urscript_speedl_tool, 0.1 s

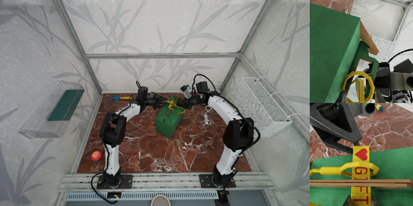R 157 666 554, -81 56 21, 45 34 83, 23. L 74 668 584, 95 22 22, 14 -94 31, 34. Camera 882, 0 76 65, 100 1 0

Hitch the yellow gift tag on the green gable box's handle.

speedl(in_tool([0.000, 0.000, 0.000, 0.00, 0.00, 0.00]), a=5) # right
rq_move(221) # right
speedl(in_tool([0.001, 0.003, 0.028, 0.00, 0.00, 0.00]), a=5) # left
rq_move(161) # left
